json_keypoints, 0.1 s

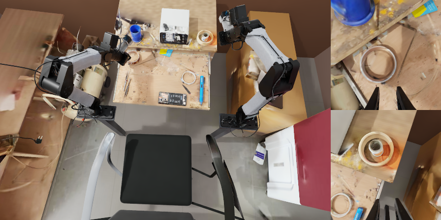R 392 -256 200, 47 18 -86, 34 -94 0, 23. L 322 252 91, 49 -34 -80, -58 -81 -2, 26. Camera -267 4 985, 30 1 -95, 7 -100 1
{"right": {"points": [335.3, -277.3, 303.5, 384.4, -236.1, 199.8, 399.1, -276.3, 199.6]}, "left": {"points": [262.5, 293.0, 187.5, 308.4, 233.8, 91.1, 335.1, 270.8, 91.8]}}

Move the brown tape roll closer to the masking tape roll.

{"right": {"points": [335.4, -277.3, 303.4, 384.4, -236.0, 199.7, 399.2, -276.5, 199.5]}, "left": {"points": [264.2, 283.9, 177.5, 309.0, 221.0, 82.9, 337.2, 256.9, 83.4]}}
